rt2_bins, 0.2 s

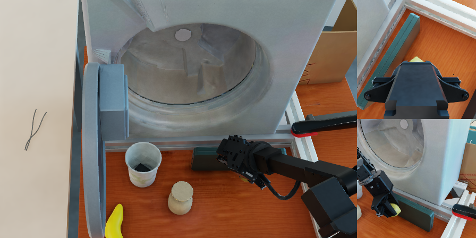R 215 17 82, 25 -38 -89, -87 -49 -3, 28. Camera -207 247 842, 58 -10 -81, -6 -99 9

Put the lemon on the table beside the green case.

0 121 122 117 130 129 117 179
